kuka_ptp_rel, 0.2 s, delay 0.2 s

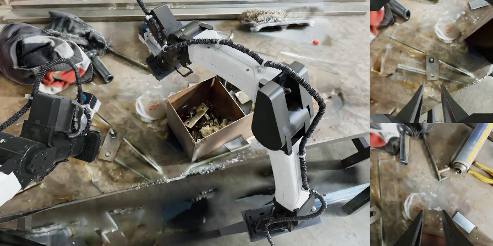R joints 27 124 111 -46 0 0, 484 -61 125, 46 23 -86, 46 -89 1, 34. L joints -30 77 56 -39 0 0, 288 145 131, 44 -25 -86, -49 -87 1, 33. Camera 3 -6 700, 43 -14 -89, -23 -97 4

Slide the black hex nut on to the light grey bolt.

R: GRIP(34.1)
L: PTP_REL {A1 0.04, A2 -0.08, A3 -0.07, A4 0.03, A5 0.02, A6 0.03}
L: GRIP(33.6)
